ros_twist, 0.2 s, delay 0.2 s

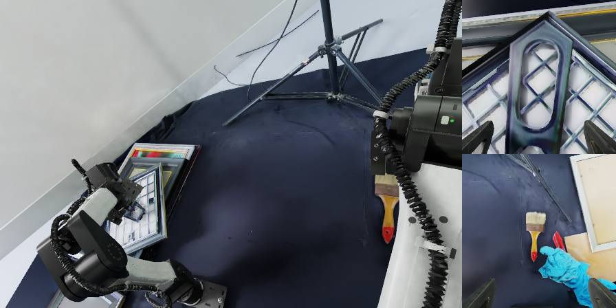R 277 -281 311, 47 -1 -88, -3 -100 -1, 94. L 196 540 123, 11 65 -76, 98 -20 -2, 94. Camera 2 -207 746, 48 47 -74, 25 -88 -39

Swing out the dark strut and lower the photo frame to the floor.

right_twist: {linear: {x: 0.000, y: 0.000, z: 0.000}, angular: {x: 0.00, y: 0.00, z: 0.00}}
right_gripper: {position: 0.094}
left_twist: {linear: {x: -0.001, y: 0.000, z: -0.002}, angular: {x: 0.00, y: 0.00, z: 0.00}}
left_gripper: {position: 0.094}
